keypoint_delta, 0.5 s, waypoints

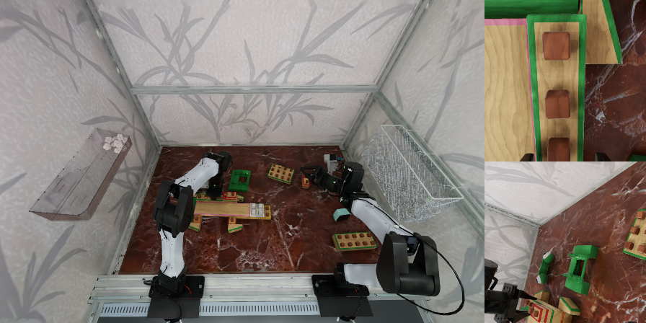R 265 674 499, -68 31 67, 54 83 16, 72. L -138 804 471, -18 98 1, 5 0 100, 37. Camera 886, -1 77 64, 100 1 0

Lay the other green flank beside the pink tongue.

R554517542553663470610557470 L502480497499500493499499502
